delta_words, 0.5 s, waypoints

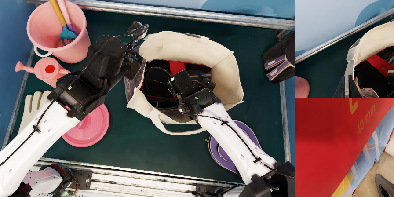R 207 695 199, 43 80 42, 39 -58 71, 97. L -31 503 282, 41 51 76, 81 17 -56, 8. Camera 803, 1 97 25, 100 -1 0

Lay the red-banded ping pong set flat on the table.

R left 6 up 35 away 12 tipaway 2 ccw 9 tipleft 1 close 1 L left 7 down 6 near 2 tipnear 1 tipleft 2 close 8
